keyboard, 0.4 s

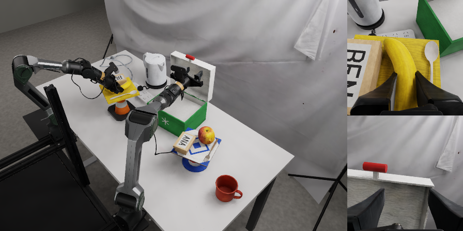R 95 719 1087, 57 -5 82, 82 -9 -57, 64. L -276 853 1140, 54 76 36, 54 3 -84, 25. Camera 1037, 0 68 74, 100 0 0

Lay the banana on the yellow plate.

R> a19 r5 w27 i7 e1 l3 x1 L> s1 x11
